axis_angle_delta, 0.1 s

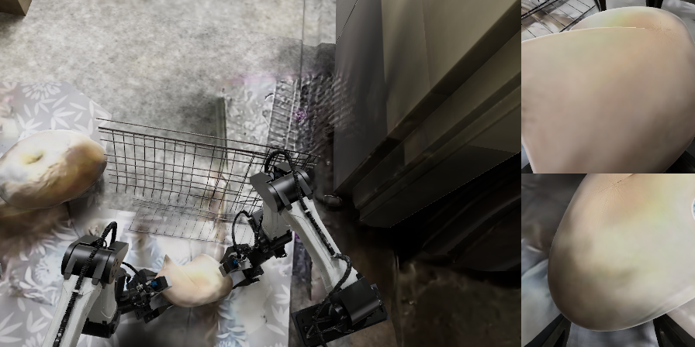R 195 -130 22, -19 75 -63, 98 20 -6, 76. L 206 60 24, 6 -81 -59, -99 -11 5, 85. Camera 50 28 1273, 31 -26 -91, -31 -94 16

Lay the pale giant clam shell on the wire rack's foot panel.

right position: 2.1 2.8 3.8; rotation: 0.96 -0.28 -0.11 11.7; gripper: 7.6
left position: 2.0 -0.9 4.5; rotation: -0.82 -0.41 -0.40 12.2; gripper: 8.5
